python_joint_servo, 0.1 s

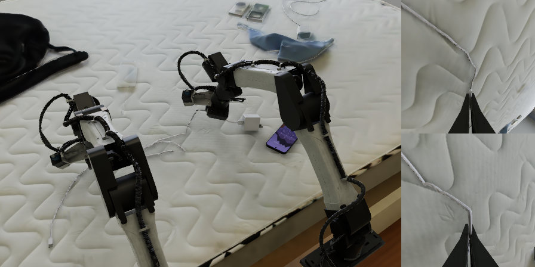R joints 0 136 112 -41 -1 -53, 563 -218 46, 43 2 -90, 73 -59 34, 2. L joints -6 136 118 -47 -1 -87, 558 172 60, 40 -3 -92, 90 -14 40, 3. Camera -226 331 851, 62 -40 -68, -54 -84 0
right.servo_j([0.006, 2.371, 1.956, -0.711, -0.010, -0.925])
right.gripper.move(0.002)
left.servo_j([-0.103, 2.381, 2.054, -0.828, -0.010, -1.517])
left.gripper.move(0.003)

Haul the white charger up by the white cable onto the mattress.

right.servo_j([0.051, 2.485, 2.126, -0.920, 0.011, -1.076])
right.gripper.move(0.000)
left.servo_j([-0.064, 2.486, 2.137, -0.916, 0.005, -1.567])
left.gripper.move(0.000)
